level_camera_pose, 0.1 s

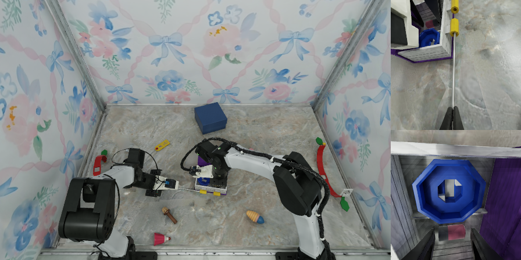R 91 859 415, 2 99 12, 14 -12 98, 44. L -98 841 378, 73 68 11, -15 31 -94, 3. Camera 881, 0 78 62, 100 0 0
R523715354502599512514488598044 L475710345573568511485531406003

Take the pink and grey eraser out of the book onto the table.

R523715354502599511514488598027 L476710345573568511485531406000
